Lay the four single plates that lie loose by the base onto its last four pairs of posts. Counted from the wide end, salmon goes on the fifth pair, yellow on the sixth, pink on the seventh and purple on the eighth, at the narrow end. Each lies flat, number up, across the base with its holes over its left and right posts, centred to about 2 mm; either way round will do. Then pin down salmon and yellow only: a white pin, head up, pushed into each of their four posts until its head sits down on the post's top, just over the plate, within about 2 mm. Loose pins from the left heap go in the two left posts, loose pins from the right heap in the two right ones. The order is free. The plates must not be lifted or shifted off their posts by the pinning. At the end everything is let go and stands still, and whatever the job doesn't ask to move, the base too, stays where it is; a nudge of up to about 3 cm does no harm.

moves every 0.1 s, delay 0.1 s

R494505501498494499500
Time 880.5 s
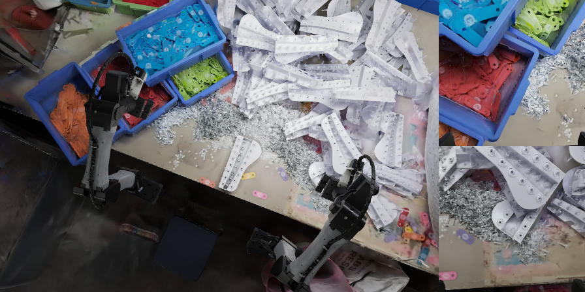C579 R596775275520589542591499459093 L435773347519588543590502456093

R488510502497487498500
R479518504494476495478
R470523506494466492478
R462526507494457490465
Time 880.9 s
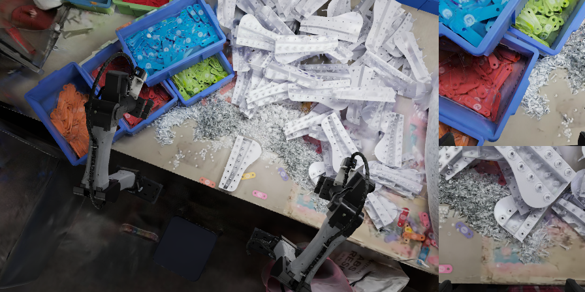C579 R591781276515591539597495475072 L435773347519588543590502456093

R459528507494452489476
R457529509494450489464
R456531510494450489476
R456532509495451490468
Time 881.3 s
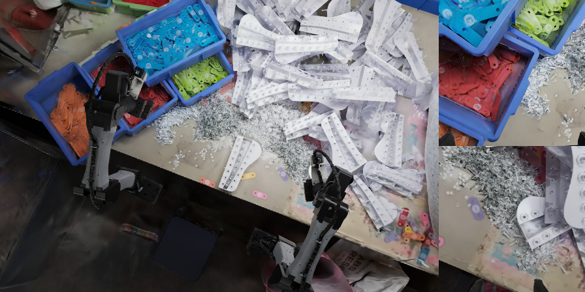C579 R578791278504593535596486525026 L435773347519588543590502456093

R457531508496452490480
R458531507497454490486
R458531507498455490500
R459532507498457490500
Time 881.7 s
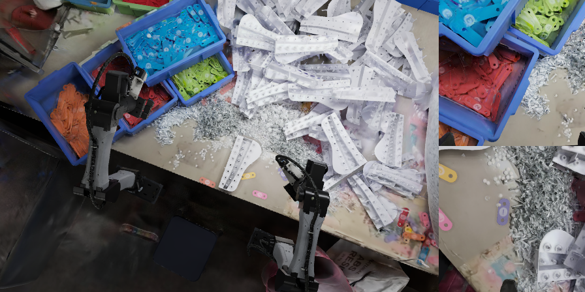C579 R563803281496595530571482568000 L435773347519588543590502456093

R460533508498458491500
R460535509498460491500
R460537508497461492500
R460538507497462492500
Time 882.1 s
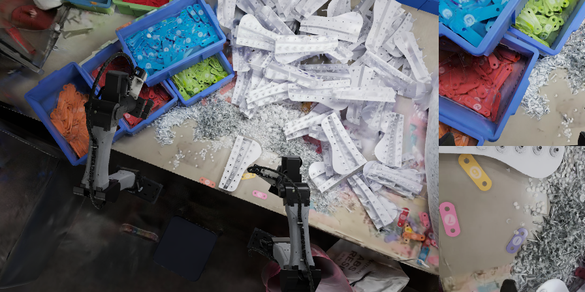C579 R549813283491597524534480592000 L435773347519588543590502456093

R461538507498464493500
R465537506498467493500
R469536505498470494500
R477532504498479495500
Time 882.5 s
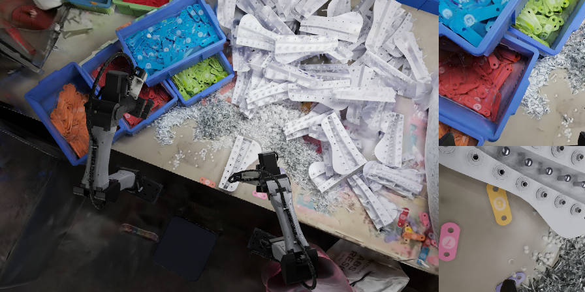C579 R537825286490598518499481598000 L435773347519588543590502456093

R483530502498486497500
R490525499498492498500
R494522497498496498500
R496517496498497499500
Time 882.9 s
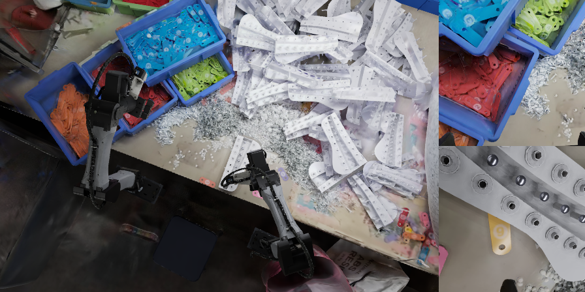C579 R532833287490598517488481598000 L435773347519588543590502456093

R498515494497498499500
R499511493496499499500
R500508492496499499500
R500506492496499499500
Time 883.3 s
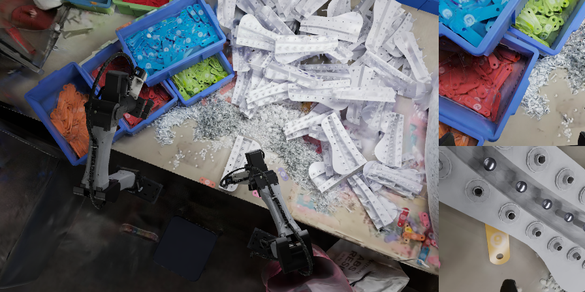C579 R532835288490598518487481597000 L435773347519588543590502456093

R500506491496499498500
R500506491496499498500
R500506491496499498500
R501506491495499499500
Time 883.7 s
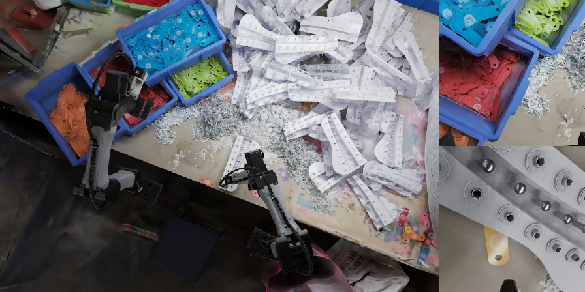C579 R531835288490598519487480597000 L435773347519588543590502456093

R502506491495499499500
R501506491495499499500
R501506491495499499500
R501506491495500499500
R501505491495500499500
R501505491496499499500
R501505491496499499500
R501505491496499499500
R502505491495499499500
R502505490495499499500
R501505490495500499500
R501505491496500499500
R501505491496500499500
R502505490495499499500
R502505490495499499500
R501505490495499499500
R501505491495500499500
R501505491495500499500
R502505487494499498500
R503504484493498498500
R503504483493497497500
R502504483493497497500
R502504484493496497500
R501505484494496497500
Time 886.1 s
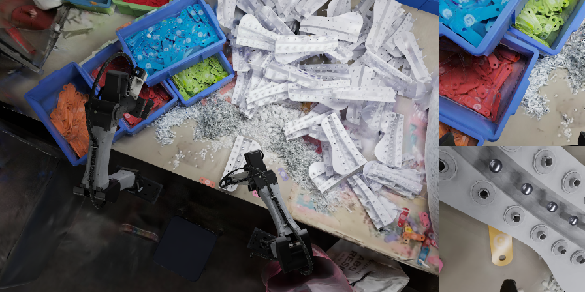C579 R531835287491598516485482597000 L435773347519588543590502456093

R501505485494496497500
R501506488495497498500
R501506491496498499500
R501506491496498499500
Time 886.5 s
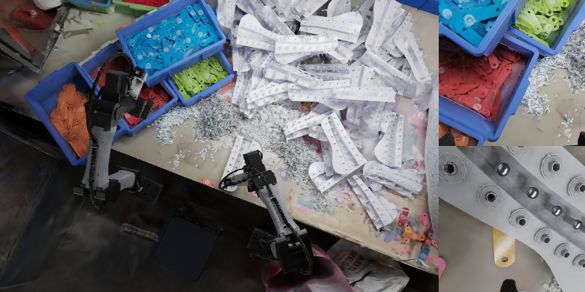C579 R531835287491598516483483597000 L435773347519588543590502456093

R501506491496499499500
R502506490496499499500
R502506490495499498500
R502506490495499498500
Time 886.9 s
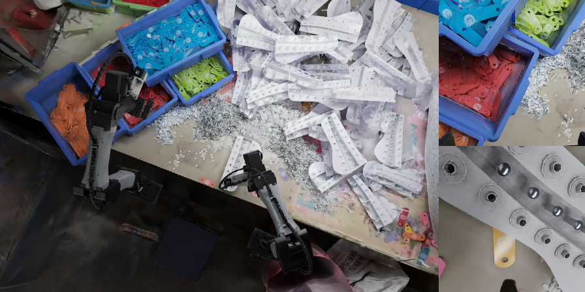C579 R531836286491598516483483597000 L435773347519588543590502456093

R502505490495499499500
R501505491496499499500
R501505491496499499500
R502505491496499499500
R502505490495499499500
R502506490495499498500
R502505490495499499500
R502505490495499499500
R501505490495499499500
R501505491496499499500
R501505491496499499500
R501505491496499499500
R502506490495499499500
R502506490495499498500
R501505491496499499500
R501505492496499499500
R501504492496499499500
R501504492496499499500
R501504492496499499500
R501504492496499499500
R501506493496499499500
R500508494497499499500
R500509495
R499509496
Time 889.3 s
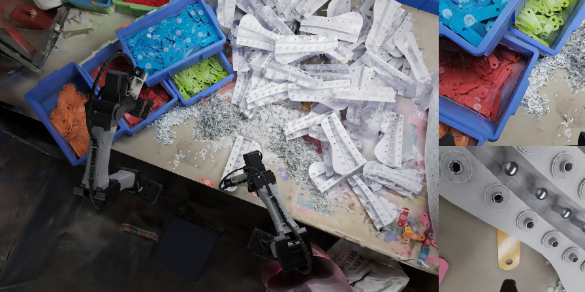C579 R531838285492599513482485597000 L435773347519588543590502456093

R499509499
R498509500
R498509501
R498509502
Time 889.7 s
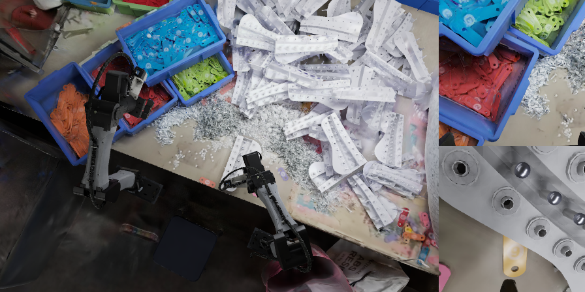C579 R531840285492599513482486597000 L435773347519588543590502456093

R498507502
R498508502
R498509501
R499508501
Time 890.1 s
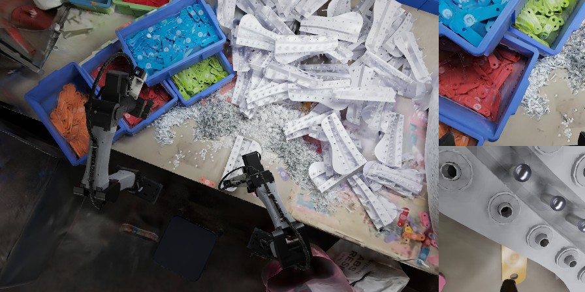C579 R531842285492599513481486597000 L435773347519588543590502456093

R499508501
R498508502
R498507501
R499508501
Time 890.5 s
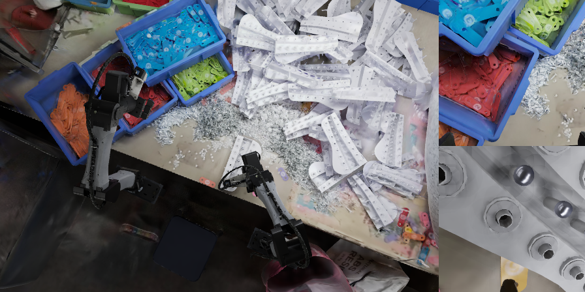C579 R531845286492599513481486597000 L435773347519588543590502456093

R499509501
R499508501
R499508500
R499506500
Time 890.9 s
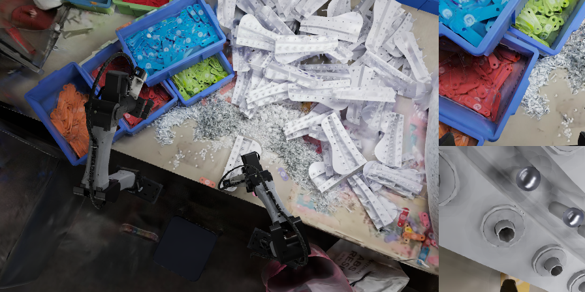C579 R531847286492599513481486597000 L435773347519588543590502456093

R499506500
R499507500
R499507499
R500508497499500500500
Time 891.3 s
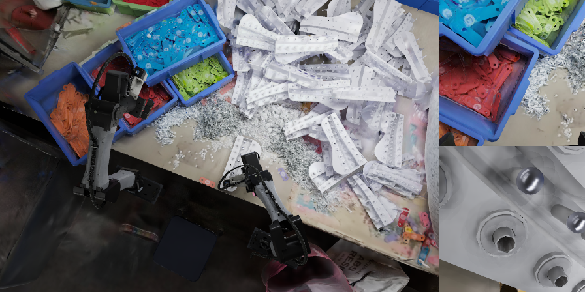C579 R531848286492599513481485597000 L435773347519588543590502456093

R500500500500500500500
hold
R500499500
R500498500
R500497501
R500496501
R500495500
R500494500
R500494500
R500497500
R500499500
R501499498
R503499496
R506499491
R509499486
R512499481
R514500480
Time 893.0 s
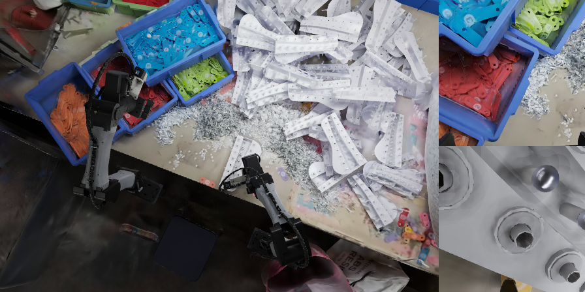C579 R532848283491599515480484597000 L435773347519588543590502456093

R513500482
R511499484
R507498489
R505496493
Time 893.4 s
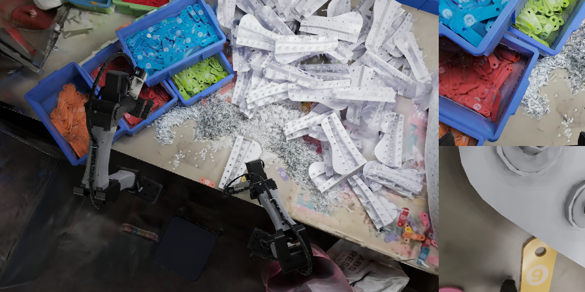C579 R535848279492599514480485597000 L435773347519588543590502456093

R503490496
R503484497
R502478500498501499514
R502474504497501498507
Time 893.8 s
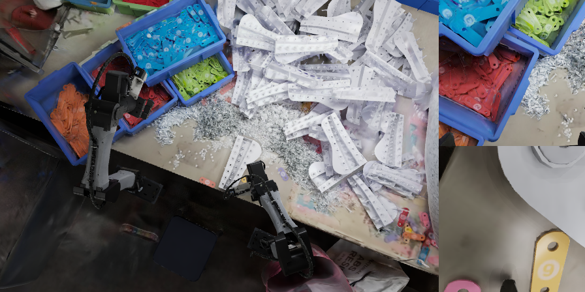C579 R535847277493599512480487597003 L435773347519588543590502456093

R502473506493502495520
R505476501487503491514
R504483500488503492526
R503486501491503494517
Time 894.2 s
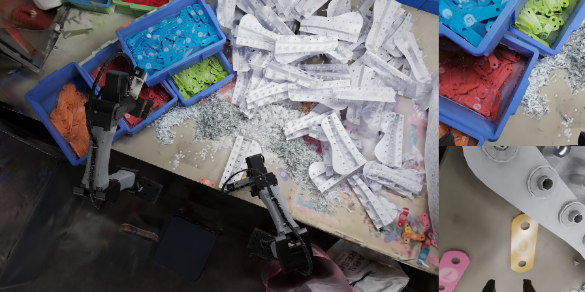C579 R535839282497600506481493598030 L435773347519588543590502456093

R501494500495502496509
R499500502496501497500
R498504501497501498500
R498504502
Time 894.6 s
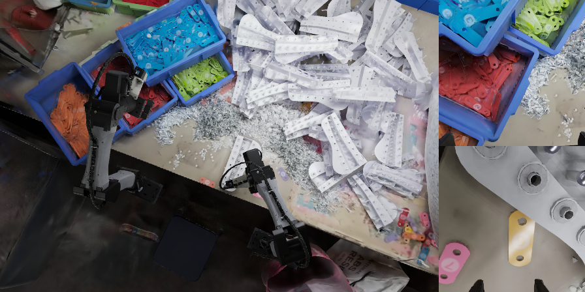C579 R535840282500600501481499598038 L435773347519588543590502456093

R499499503
R499497504
R499496504
R499497504
R499497504
R499496504
R499496504
R499496504
R499497504
R499496504
R499497504
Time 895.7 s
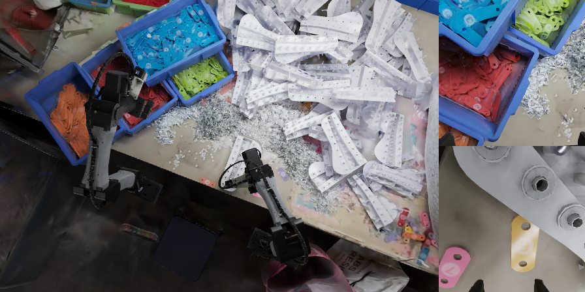C579 R535840282500600500481500598038 L435773347519588543590502456093

R499497503
R499497503
R499497502
R499497502
R499498502
R499498502
R499498502
R500498502
R500498502
R500498502
R500498502
R500498502
R500498501
hold
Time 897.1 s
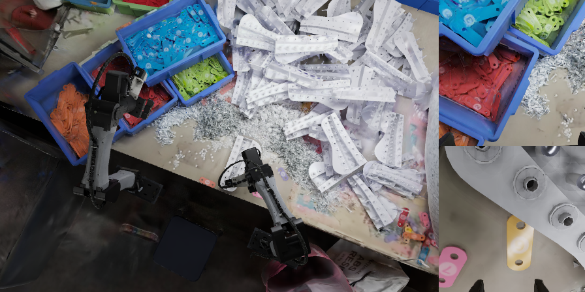C579 R534840283500600501482499598038 L435773347519588543590502456093

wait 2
R501502501
R503504503500502500500
R504505505
R503504505
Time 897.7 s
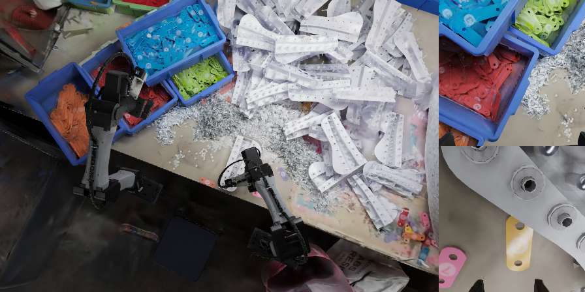C579 R535840283501600500482500598038 L435773347519588543590502456093

R502505507
R502507508
R502506508
R500506507
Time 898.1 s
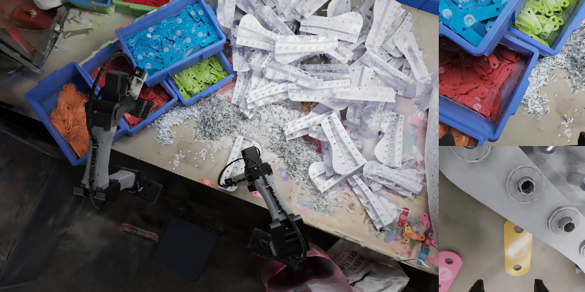C579 R535842283501600500483501598038 L435773347519588543590502456093

R498506507
R497506506501500500500
R498508504
R500508504500500500500
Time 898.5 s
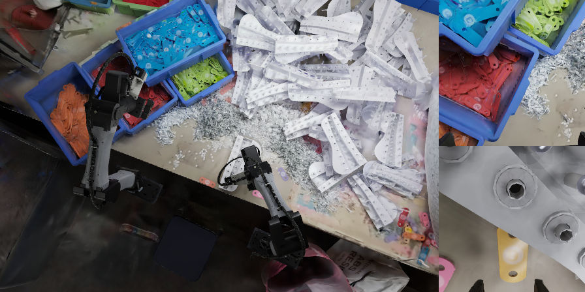C579 R535844284501600499483501599038 L435773347519588543590502456093

R499507503
R500506502502500501500
R500504501504500501500
R501506498503500501500
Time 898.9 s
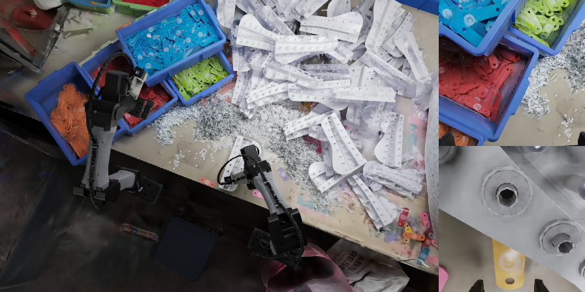C579 R534845285501600500483500599038 L435773347519588543590502456093

R502508494500500500500
R502508494499500500500
R502507495498500500500
R502509493
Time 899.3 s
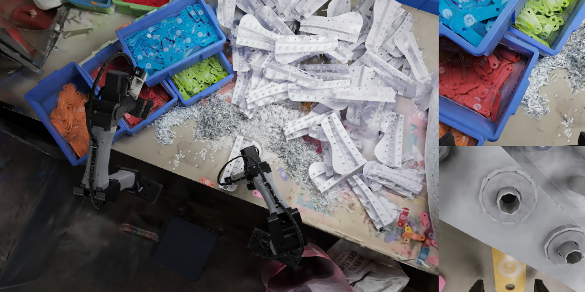C579 R534847285501600500483500599038 L435773347519588543590502456093

R503511492497500499500
R503511492497500499500
R503511491497500499500
R503511491497500499500
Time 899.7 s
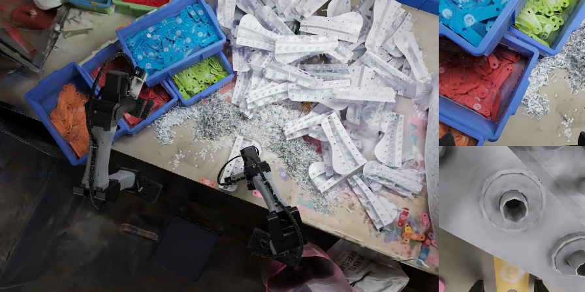C579 R535848284501600499483502599038 L435773347519588543590502456093

R503511491
R500500500500500500500
hold
R500499500
hold
R500499500500500500475
R500500499500500500475
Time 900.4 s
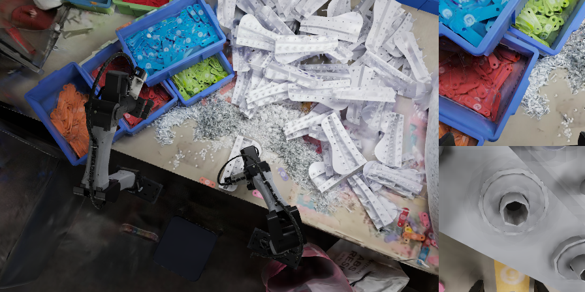C579 R535848284501600499483502599027 L435773347519588543590502456093

R500500498500500500487
R500500498500500500491
R501500499500500500491
R501500498500500500491
R502498497
R503496496
R505494494
R507491493
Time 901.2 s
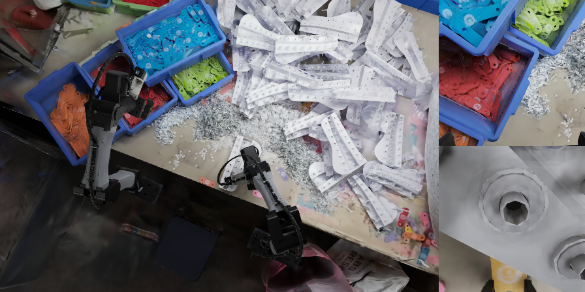C579 R535848284502600498483502599023 L435773347519588543590502456093

R507487493
R507485494
R506480493
R506475494
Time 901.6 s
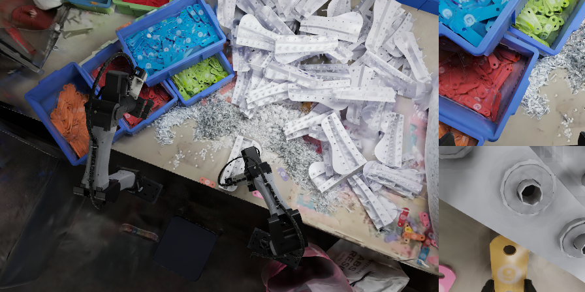C579 R535845283502600498484502599023 L435773347519588543590502456093

R504465492499507499490
R503458491498515499490
R491458498498528498490
R479462505499537498490
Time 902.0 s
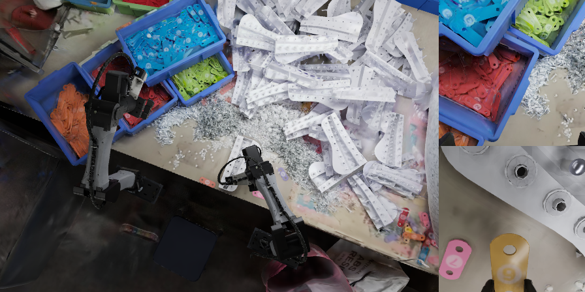C579 R535834283502600498495503600023 L435773347519588543590502456093

R464478512500538498490
R457495514499537499490
R467513508497528498490
R478519505498521499490
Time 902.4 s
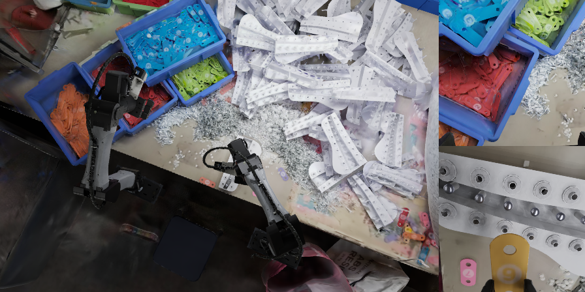C579 R521830288503600498526501597023 L435773347519588543590502456093

R489518502499513499490
R493516504501508500490
R495514504501504500490
R497513502
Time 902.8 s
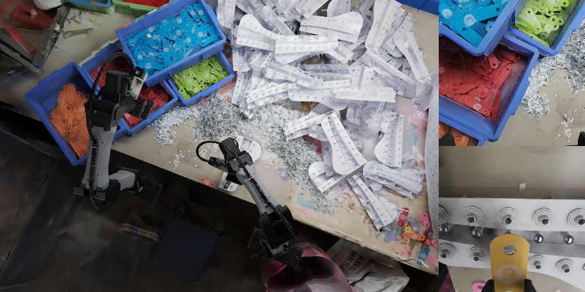C579 R519834289504600496536502593023 L435773347519588543590502456093

R499511500
R500508499
R500507498
R500507498
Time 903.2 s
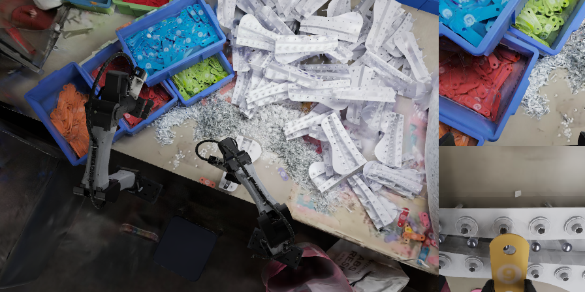C579 R518835290504600497537502593023 L435773347519588543590502456093

R501507498
R501507498
R501507498
R501507498
R501507498
R501506498
R501506498
R501504498
